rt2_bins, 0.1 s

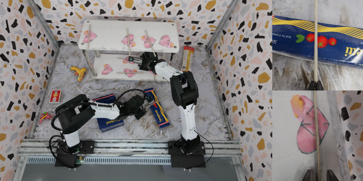R 544 -52 87, 63 38 -68, 77 -20 61, 23. L 224 -76 35, 35 -58 -74, -85 -52 0, 4. Camera -125 -13 946, 46 -1 -89, 0 -100 1

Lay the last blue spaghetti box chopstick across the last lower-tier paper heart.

0 126 128 129 128 128 128 192 126 130 128 130 130 128 255
